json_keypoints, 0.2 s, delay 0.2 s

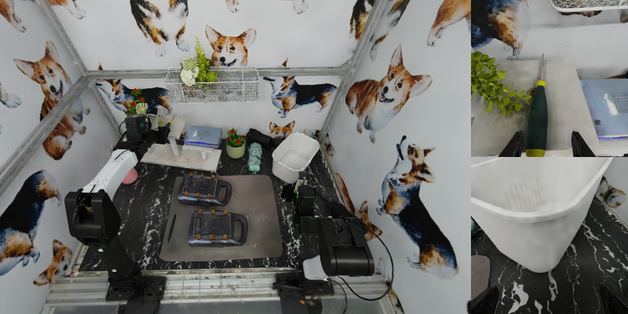R 372 -339 85, 91 -16 -38, -16 -99 2, 91. L 556 248 273, 88 -19 -43, -21 -98 0, 45. Camera -127 -58 880, 65 -1 -76, -2 -100 -1
{"right": {"points": [262.4, -320.5, 131.3, 380.7, -284.5, 84.3, 362.4, -394.4, 86.1]}, "left": {"points": [450.3, 270.3, 324.2, 549.6, 216.3, 272.5, 563.0, 279.4, 272.6]}}

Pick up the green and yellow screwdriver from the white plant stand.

{"left": {"points": [447.8, 277.4, 320.3, 547.5, 223.4, 269.9, 561.0, 285.9, 269.9]}}
